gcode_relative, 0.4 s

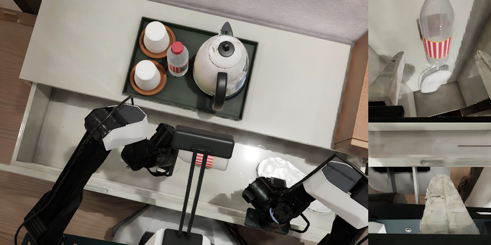R 81 -213 312, -24 2 -97, -7 -100 -1, 0. L 245 48 195, 18 -40 -90, 97 -11 24, 82. Camera 129 13 1596, 16 3 -99, 17 -99 0

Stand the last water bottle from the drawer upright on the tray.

T2 G91 G1 X0.0 Y-1.8 Z-10.1 A-1.2 B1.3 C1.7 S82.6
